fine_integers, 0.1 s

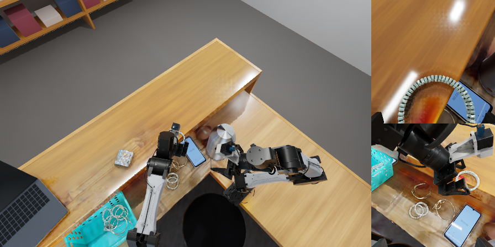R 146 -204 386, 72 47 -52, 54 -84 -1, 79. L 357 -178 232, 37 -63 -68, -86 -50 0, 93. Camera 68 21 1092, 34 -30 -89, -67 -75 0
14642,-20368,38567,-24140,-7035,-13585,7852,35702,-17801,23240,22200,-12784,9708,9261

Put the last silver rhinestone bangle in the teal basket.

14642,-20366,38561,-24153,-7038,-13567,7932,36227,-19053,22865,21968,-12670,10039,9386
